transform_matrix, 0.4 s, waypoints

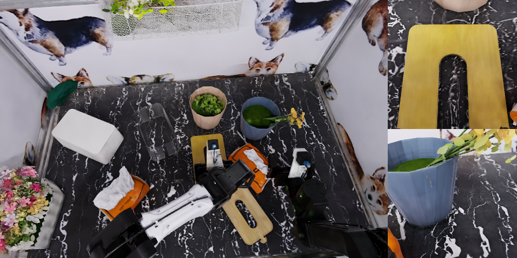R 344 -306 93, 97 -3 -25, -4 -100 -4, 93. L 350 -63 62, 70 3 -72, 3 -100 -1, 75. Camera 79 5 843, 47 -2 -88, -8 -100 -2
right matrix: 0.247 -0.038 0.968 0.344 -0.045 -0.999 -0.027 -0.306 0.968 -0.037 -0.248 0.093; gripper: 0.093
left matrix: 0.718 0.028 0.695 0.350 0.011 -1.000 0.029 -0.063 0.696 -0.014 -0.718 0.062; gripper: 0.075

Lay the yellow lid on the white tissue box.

right matrix: 0.246 -0.037 0.969 0.344 -0.045 -0.999 -0.027 -0.306 0.968 -0.037 -0.247 0.094
left matrix: 0.826 0.027 0.563 0.380 0.017 -1.000 0.022 -0.023 0.563 -0.009 -0.826 0.028; gripper: 0.076
